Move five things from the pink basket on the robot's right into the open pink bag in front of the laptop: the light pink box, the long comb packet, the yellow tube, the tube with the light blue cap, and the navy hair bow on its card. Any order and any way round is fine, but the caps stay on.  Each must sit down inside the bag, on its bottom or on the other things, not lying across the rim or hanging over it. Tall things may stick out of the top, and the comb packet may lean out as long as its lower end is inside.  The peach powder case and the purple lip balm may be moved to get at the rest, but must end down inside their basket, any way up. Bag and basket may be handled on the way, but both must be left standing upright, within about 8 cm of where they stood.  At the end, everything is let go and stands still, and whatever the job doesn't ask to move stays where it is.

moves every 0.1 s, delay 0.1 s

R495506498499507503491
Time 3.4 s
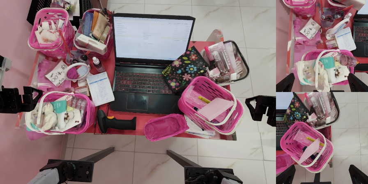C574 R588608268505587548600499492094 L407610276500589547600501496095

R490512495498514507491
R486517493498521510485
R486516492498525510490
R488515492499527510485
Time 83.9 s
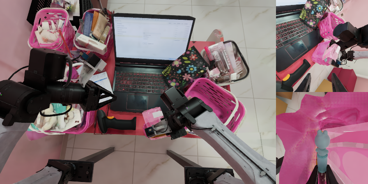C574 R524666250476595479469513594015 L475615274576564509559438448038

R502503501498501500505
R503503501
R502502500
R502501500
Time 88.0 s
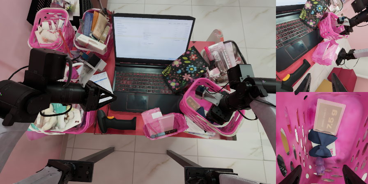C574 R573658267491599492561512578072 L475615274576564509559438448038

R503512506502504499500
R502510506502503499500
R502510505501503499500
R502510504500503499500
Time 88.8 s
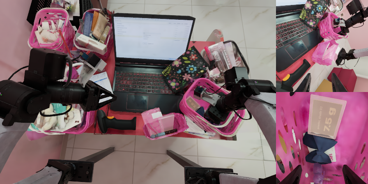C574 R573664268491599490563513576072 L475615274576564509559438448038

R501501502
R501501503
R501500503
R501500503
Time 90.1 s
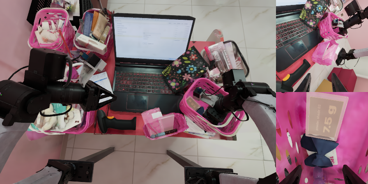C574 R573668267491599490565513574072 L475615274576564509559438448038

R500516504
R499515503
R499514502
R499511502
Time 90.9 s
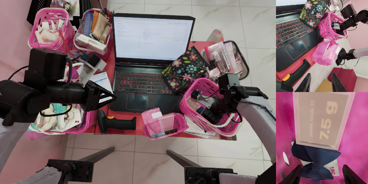C574 R573676267491599491566512574072 L475615274576564509559438448038

R498510500
R499506501
R499504502
R499503501500499499495
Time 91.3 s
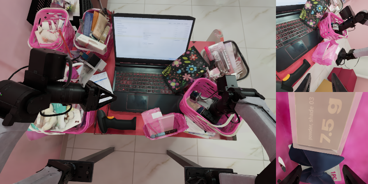C574 R573678267491599491566512574072 L475615274576564509559438448038

R499502500499499499495
R499502500499498499490
R500502500499499499490
R500501500499499499490
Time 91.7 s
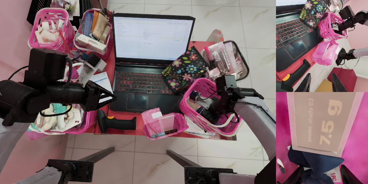C574 R573678267492599491566512574062 L475615274576564509559438448038

R500500501500499500490
R500499500500499500490
R500499500500499500495
R500499500500500500495
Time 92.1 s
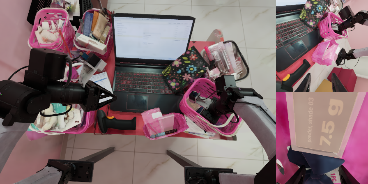C574 R573678267492599491566512574059 L475615274576564509559438448038

R500499500500500500495
R500500500500500500505
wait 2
R503485502500500499500
R507470504501499497500
R506472504
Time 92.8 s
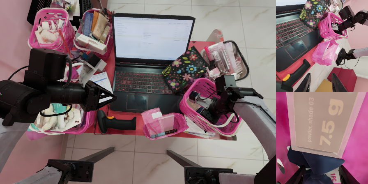C574 R573677267493599490566512574059 L475615274576564509559438448038

R504466508504500499500
R502461509506500501500
R500451515510500502500
R500458512510500502500
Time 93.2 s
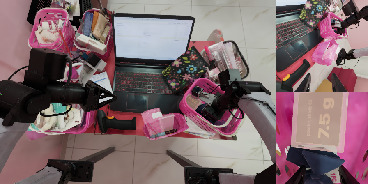C574 R574669271495600493566509575059 L475615274576564509559438448038

R497458510508500505500
R494458508506500507500
R492452512507499509500
R493462508506500508500
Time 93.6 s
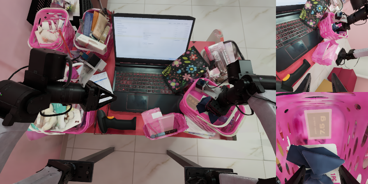C574 R573657276492600501566504575059 L475615274576564509559438448038

R491462502506500509500
R488460498506499510500
R486450500508499512500
R489457501509500510500
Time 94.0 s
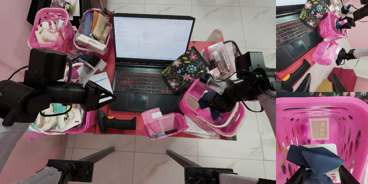C574 R572649278487599504565505575059 L475615274576564509559438448038

R479461498511500513500
R469467495512500516500
R467470497512500516500
R461473497514500518500 L515498501
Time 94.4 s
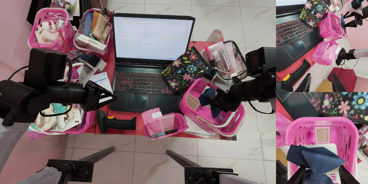C574 R567638279477596513564505576059 L475615274576564509559438448038

R456477499514501519500 L530495502
R459480500514502518500 L535494504
R457476504516502519500 L539493508
R456475506517503521500 L538494511501497501500
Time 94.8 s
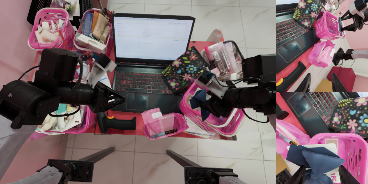C574 R555634276464591521563507577059 L484614272577564507557438446038

R460476506516502520500 L536495511501496501500
R459474507517502520500 L538494511501496501500
R460472508517502520500 L536495512501496501500
R461472508517502520500 L535494512501496501500
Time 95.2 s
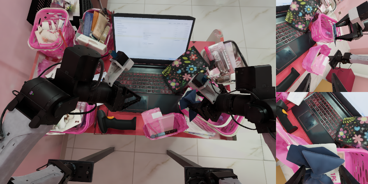C574 R544631275452582530563508578059 L496612273576564506557438446038

R472474509514502516500 L524497511501496501500
R476475510513502514500 L519499510501496501500
R478476509512501513500 L518499509501496501500
R478478506512501513500 L519498508502497501500
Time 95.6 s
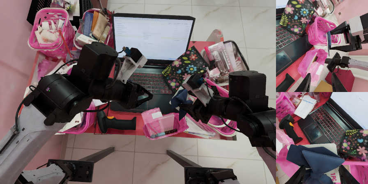C574 R535628276444574537563509577059 L503610274576565506557438447038

R481478505512501512500 L519499508502497501500
R484477505511501511500 L515499508501497501500
R485477506511500510500 L513499508501497500500
R486478505510500510500 L512500507
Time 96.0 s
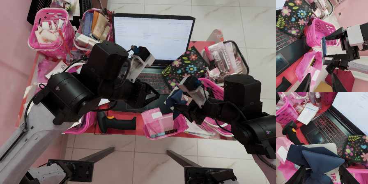C574 R531627275440569541563509577059 L508610274576565507558438447038

R487480504510500509500 L512501506
R487480503510500509500 L513500507
R489480504510499508500 L511500507
R492480504509499507500 L508500507
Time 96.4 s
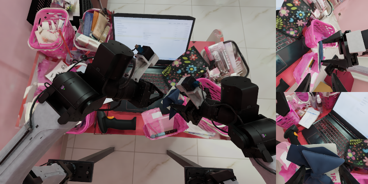C574 R528626276437565543563510577059 L511609274576565507558438447038

R495481504508500506500 L506501507
R495482503507499506500 L505501507
R496483503507499506500 L505501506
R496483502507499505500 L505502506
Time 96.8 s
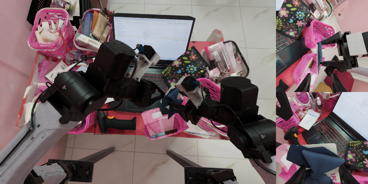C574 R527625276437564544563510577059 L511609274576565507558438447038

R497485502507499505500 L504501505
R498489502505500503500 L502501504
R499495503503500502500 L501499502
R500499502
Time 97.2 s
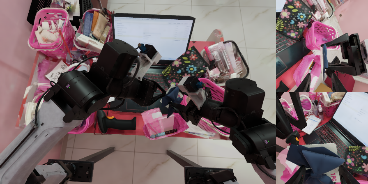C574 R526621276433558547562508578059 L512610276575565509559439448038

hold
R500502500
hold
hold
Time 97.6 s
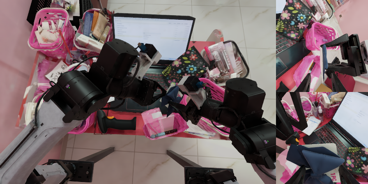C574 R526621277433557547562508578059 L512609276576565509559439447038

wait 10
L511508500
L519513500
L524518501
L522519504
L514515506
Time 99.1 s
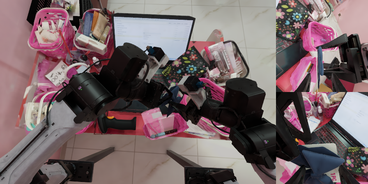C574 R526621277433557548562507578059 L518612275576564507557438446038

L510514506
L508513505
L508514504
L508516504
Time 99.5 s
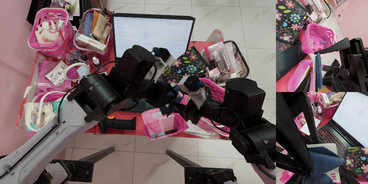C574 R526621277433557548562507578059 L522613276577564508557438446038

L507517504
L506517504
L506516503
L505514503
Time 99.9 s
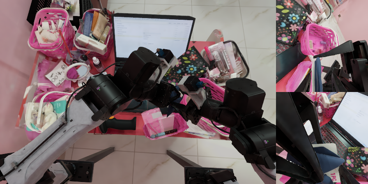C574 R526621277433557548562507578059 L525616276577564509557438446038

L503513503
L501511503
L499510502500499502495
L499510502500499502495
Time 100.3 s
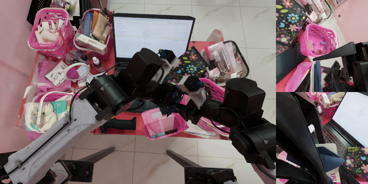C574 R526621277433557548562507578059 L526617276577564509557438446037

L499510502499499502490
L499508501499499502490
L499505501500500501490
L499503501500500501490
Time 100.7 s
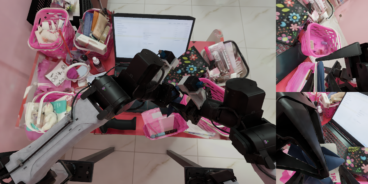C574 R526621277433558548562507578059 L526618277576565509559439447024

L499502500500500501490
L500500500500500500491
L500499500500500500492
L500499500500500500492
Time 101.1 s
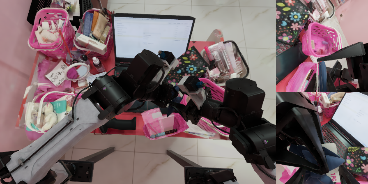C574 R526621277434558548562507578059 L526619277575565509559439447017

L500499500500500500495
L500499500500500500505
hold
hold
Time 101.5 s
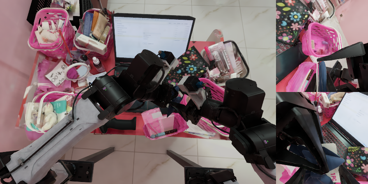C574 R526621277434558548562507578059 L526619277575565509559439447016

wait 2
R500500500500500500518
R500500500499500500518
R500500500499500500512
L499498500
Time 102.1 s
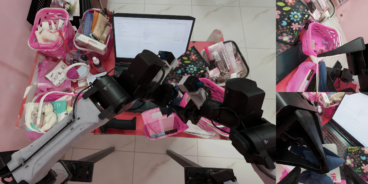C574 R526621277434558548562507578075 L526620277575565509559439447016

L499497500
L499497500
R511491495 L499497500
R522482489 L500497500
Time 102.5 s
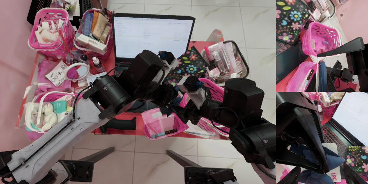C574 R526622276434559547562508578076 L526620277575566509559439447016

R527476485 L500497500
R534477490502500496500 L502501493505504503500
R536484495501499493500 L503505486509507506500
R536493500499499492500 L504508482510509508500
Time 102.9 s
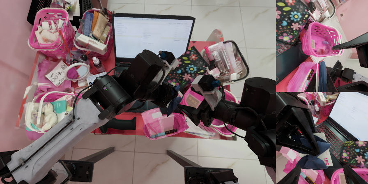C574 R535616275436560549565509575076 L526620276574566509559441446016

R537504503497499490500 L504510480512511509500
R537509504496499489500 L502511482513511510500
R536507505496499490500 L502511484513510510500
R537505507497500489500 L502511483514510510500
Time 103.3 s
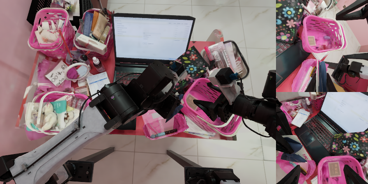C574 R548617279443566549569506572076 L528622270570571508557452433016

R538505507497500489500 L502512484514510510500
R537505507497500489500 L501512485513510510500
R527505503498499491500 L499510491509507508500
R514504498499498493500 L500511489510508509500
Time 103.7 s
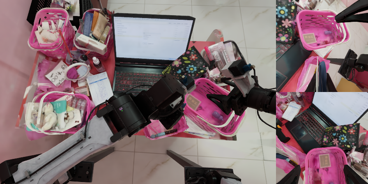C574 R560618283450572548572503570076 L529625264564576510553466422016

R506502495499498495500 L501512488511508510500
R503500496500498496500 L503513485512509510500
R503499497501499497500 L502513489508507508500
R503499498501499497500 L500512493507505507500
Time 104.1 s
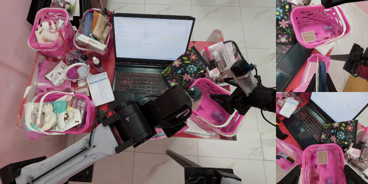C574 R562619282452574547571502570076 L530626260560579512548477415016

R503499499 L499512496507504507500
R502498499 L500511495507504507500
R501498499 L501512492506505507500
L501512492506505507500
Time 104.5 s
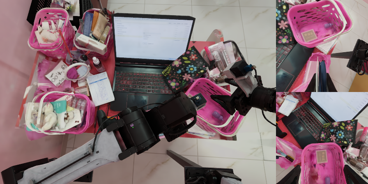C574 R563619282453575547570500571076 L530628258557581515544486412016

L500510493506505506500
L500508495505504505500
L500507497503502504500
L499507499502501503500
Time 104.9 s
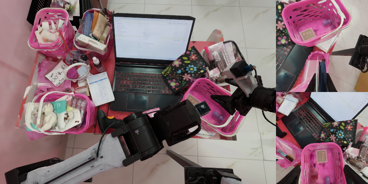C574 R563619282453575547570500571076 L531629256554583516540491409016

L499506500
L499506500
L500506500
L500506499
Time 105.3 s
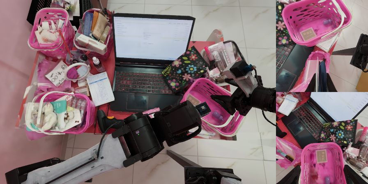C574 R563619282453575547570500571076 L530629256553583517540493409016

L500505499
L500505499
L499504500
L499503500
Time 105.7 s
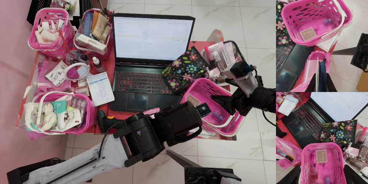C574 R563618282453575547570499571076 L531630256553583517540494408016

L499502500
L499502500
L499502500
L499502500
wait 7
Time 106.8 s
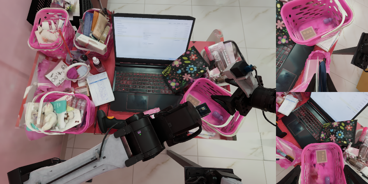C574 R563618282453575547570499571076 L530631256552584517540494408016

hold
L501515499
L501530498
L502532498
L507524499502500496500
L513512501503500491500
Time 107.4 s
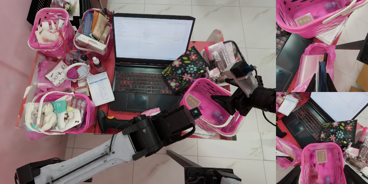C574 R563618282453575547570499571076 L527645254545588514540494409016

L514507502503499491500
L512505502503499491500
L513499503503499491500
L511500502503499492500
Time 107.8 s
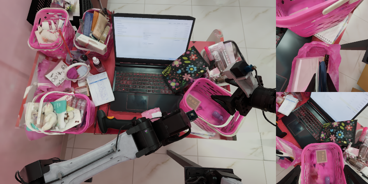C574 R563618282453575547570499571076 L528653254547587514540494408016

L509495503503499493500
L508496504503499494500
L507496504502499495500
L506497504502499495500
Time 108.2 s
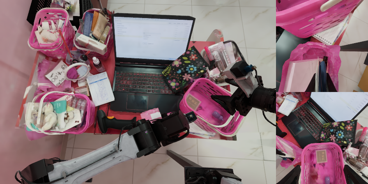C574 R563618282453575547570499571076 L529656254548586514539493408016

L506498503502499495500
L506500503501499496500
L506500503501499496500
L506498503501499496500
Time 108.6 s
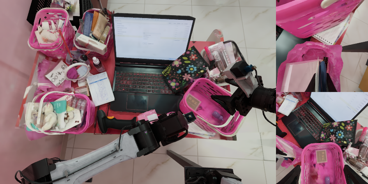C574 R563618282453575547570499571076 L530658254549586515539494408016

L505498502501499497500
L504497502501499497500
L504497502501499497514
L504497502500499497511
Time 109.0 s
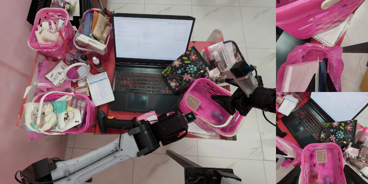C574 R563618282453575547570499571076 L530659254550585516539494408018

L504496501500499498506
L503497500
L502497500
L502497500
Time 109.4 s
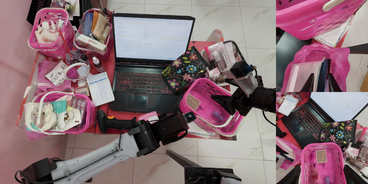C574 R563618282453575547570499571076 L530659255551585517540495408026

L502497500
L502497500
L502498500
L502498500
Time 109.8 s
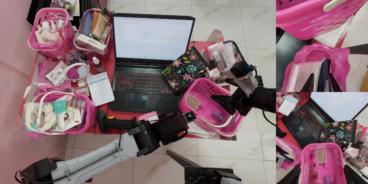C574 R563618282453575547570499571076 L531658255551584517540494409026

L502498500
L501498500
L501498500
L501498500
L501498500
L501498501
L501498500
L501498500
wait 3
L489484497
L478468495
L461459496
L449455500
L444467503
